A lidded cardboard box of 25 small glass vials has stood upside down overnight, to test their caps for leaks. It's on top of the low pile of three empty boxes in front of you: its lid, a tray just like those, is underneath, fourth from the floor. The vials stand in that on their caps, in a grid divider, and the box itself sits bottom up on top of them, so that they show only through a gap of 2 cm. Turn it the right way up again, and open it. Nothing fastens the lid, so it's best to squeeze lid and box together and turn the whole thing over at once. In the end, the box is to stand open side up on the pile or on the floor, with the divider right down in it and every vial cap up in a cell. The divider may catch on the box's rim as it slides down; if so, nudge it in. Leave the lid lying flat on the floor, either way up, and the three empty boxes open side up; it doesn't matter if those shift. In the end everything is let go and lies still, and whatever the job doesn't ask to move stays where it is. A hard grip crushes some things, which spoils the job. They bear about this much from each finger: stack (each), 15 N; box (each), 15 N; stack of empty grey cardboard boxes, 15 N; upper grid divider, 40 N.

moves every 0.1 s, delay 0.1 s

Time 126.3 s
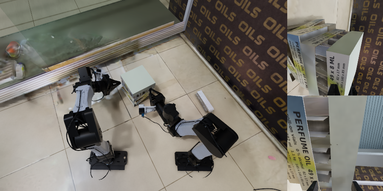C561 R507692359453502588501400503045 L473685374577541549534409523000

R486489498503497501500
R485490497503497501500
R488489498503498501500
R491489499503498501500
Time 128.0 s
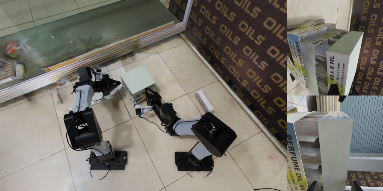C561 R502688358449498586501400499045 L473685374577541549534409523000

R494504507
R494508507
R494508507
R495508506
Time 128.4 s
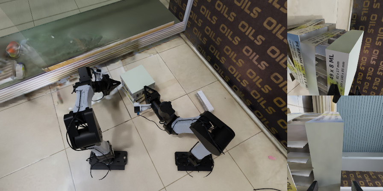C561 R500687360449497586503400498045 L473685374577541549534409523000

R497508504
R498509503
R499509502
R499509502
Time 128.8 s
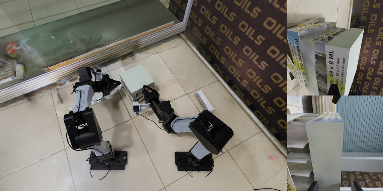C561 R499686361449497586503400498045 L473685374577541549534409523000

R499509502
R499509502
R500508502
R500507501
R501505500
R501504500
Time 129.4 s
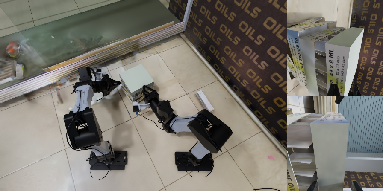C561 R499688361450498586502400498045 L473685374577541549534409523000

R501504500
R501503500
hold
R501496500
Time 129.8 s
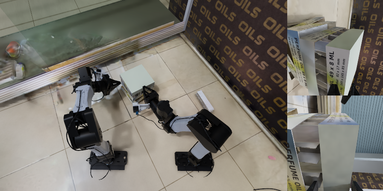C561 R499690361449500586500400500045 L473685374577541549534409523000

R501496500
R501496500
R501496500
R500497500
R500497500
R500495499
R500493499
R499491499
R499489498
R498490499
R497492499
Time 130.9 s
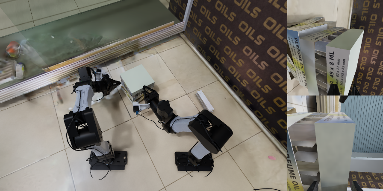C561 R499688361450500587500400500045 L473685374577541549534409523000

R496495501
R495497501
R495496502
R494498503
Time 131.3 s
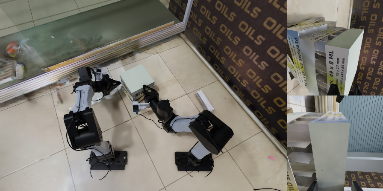C561 R499687362450499587501400499045 L473685374577541549534409523000

R495499502
R496501502
R497503501
R497504501
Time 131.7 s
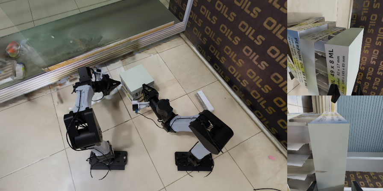C561 R498686362450498587502400499045 L473685374577541549534409523000

R497504501
R497504501
R497504500
R497503500
R498502499
hold
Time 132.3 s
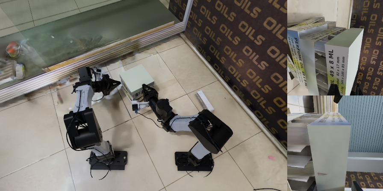C561 R498687363450499587501400499045 L473685374577541549534409523000

hold
hold
R499501500500499501495
R499502501500499501495
R499503501500499501495
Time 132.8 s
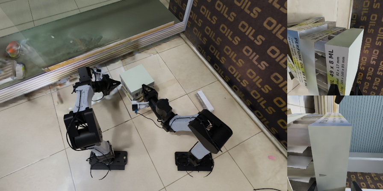C561 R498687363450500587500400500042 L473685374577541549534409523000

R500502501501500501495
R500498500501500502495
R501496500502500502495
R502495497502500502495
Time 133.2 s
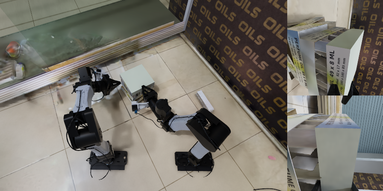C561 R498689363450501587500400501035 L473685374577541549534409523000

R504496494
R504496494
R505496492
R506496490
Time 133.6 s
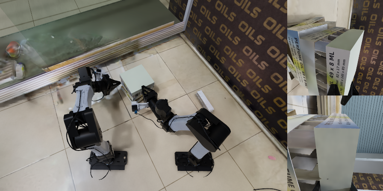C561 R497689363450501586500400501034 L473685374577541549534409523000

R506496491
R506496493
R506496495
R506497495
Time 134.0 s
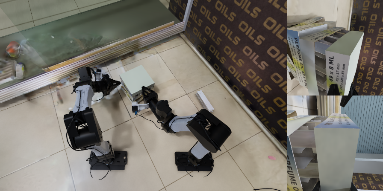C561 R498689361449500586500400500034 L473685374577541549534409523000

R505497495
R505496495
R504496496
R503497498
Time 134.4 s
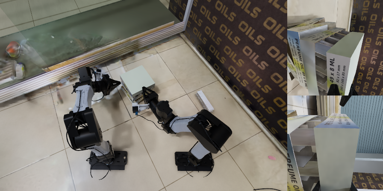C561 R498689361449500586500400500034 L473685374577541549534409523000

R502497499
R501497500
R501497500
R500498500
R500498501
R500498501
R500498500
R500498500
R500498501
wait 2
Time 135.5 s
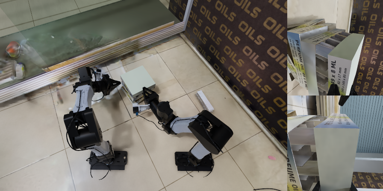C561 R499689360450499586501400500034 L473685374577541549534409523000

hold
hold
hold
hold
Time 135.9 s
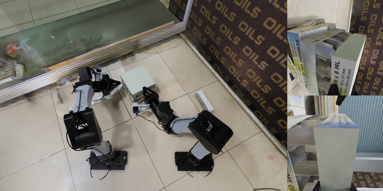C561 R499688360450498586502400499034 L473685374577541549534409523000

hold
R499502503
R497502505
R497499505
R497495504
R497490504
R497485503
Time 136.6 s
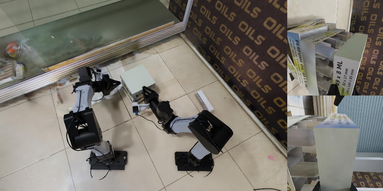C561 R498687361450498586502400499034 L473685374577541549534409523000

R498475503
R498470502
R511471508498503498500
R522475514497506497500
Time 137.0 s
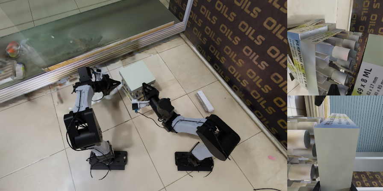C561 R498677361450495586504400496034 L473685374577541549534409523000

R533490520496510496500
R538501524495511496500
R539510524495512496500
R527510517496508497500
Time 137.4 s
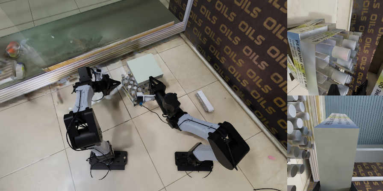C561 R509671367459495591504400496034 L473685374577541549534409523000

R527506515497508498500
R531504516497509498500
R540504520498511499500
R530504515498508499500
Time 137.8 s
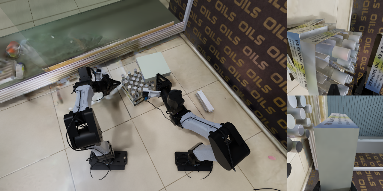C561 R519672372469497595502400497034 L473685374577541549534409523000

R528504514498508499500
R530505515498508499500
R538505519498511499500
R529505515498508499500
